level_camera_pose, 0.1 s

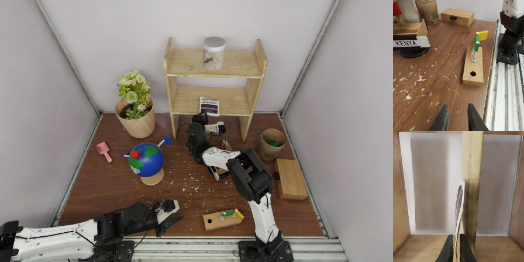R 35 657 651, 29 -1 96, 1 100 1, 7. L -68 763 226, 85 43 31, 34 1 -94, 25. Camera 883, 0 77 64, 100 0 0
R509664413529499596501600501007 L483691307585543531534501406025

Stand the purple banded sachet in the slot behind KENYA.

R509660408529499596501600501003 L483691307585543531534501406026
